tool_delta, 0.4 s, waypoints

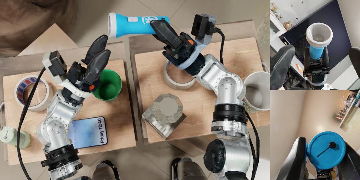R 34 625 288, -71 -44 54, -15 85 50, 38. L -60 637 245, 54 -47 70, 14 -77 -62, 76. Camera 920, 0 97 24, 100 0 0

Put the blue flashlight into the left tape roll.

R503492504502500498462 L500503502499500500500
